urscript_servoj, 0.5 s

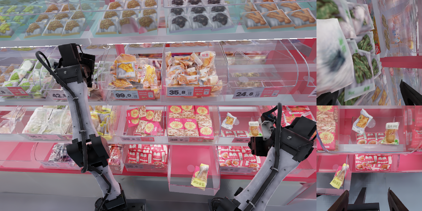R joints -48 46 67 -81 -27 -38, 161 -313 162, 64 -3 -77, -4 -100 0, 55. L joints 20 99 132 -58 10 -68, 436 377 364, 90 15 -42, 44 -23 87, 90. Camera -240 34 750, 74 5 -67, 2 -100 -6
servoj([-0.8356, 0.8050, 1.1698, -1.4174, -0.4662, -0.6577]) # right
rq_move(101) # right
servoj([0.3461, 1.7346, 2.3014, -1.0156, 0.1751, -1.1867]) # left
rq_move(5) # left

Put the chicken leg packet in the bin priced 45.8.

rq_move(102) # right
servoj([0.3453, 1.7272, 2.3087, -1.0068, 0.1752, -1.1873]) # left
rq_move(3) # left
